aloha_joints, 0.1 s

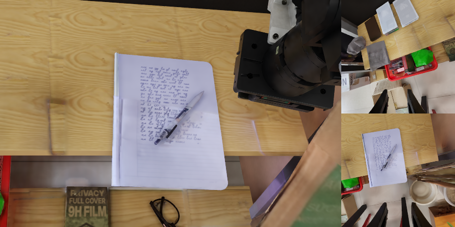R joints -3 83 86 -70 2 8, 322 -253 234, 38 -6 -92, -19 -98 -2, 35. L joints -27 61 61 -58 -24 3, 261 172 224, 62 13 -77, -26 -90 -36, 29. Camera -8 -17 683, 53 -23 -81, -11 -97 21
[-0.476, 1.063, 1.071, -1.010, -0.412, 0.045, 0.31, -0.055, 1.445, 1.496, -1.225, 0.033, 0.134, 0.38]

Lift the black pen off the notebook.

[-0.641, 1.061, 0.944, -0.831, -0.624, 0.004, 0.30, -0.025, 1.506, 1.460, -1.150, 0.073, 0.255, 0.37]
